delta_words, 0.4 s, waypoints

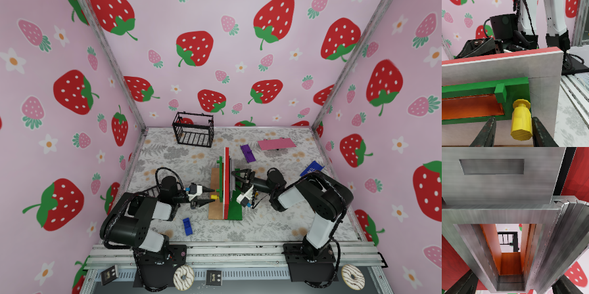R 59 720 398, -96 0 29, 0 -100 0, 72. L -35 727 315, 100 4 5, 4 16 -99, 36. Camera 878, 0 78 62, 100 0 0

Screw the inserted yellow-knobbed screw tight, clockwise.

R near 1 tipaway 0 close 41 L left 1 up 2 away 2 tipnear 58 ccw 2 tipright 2 open 1
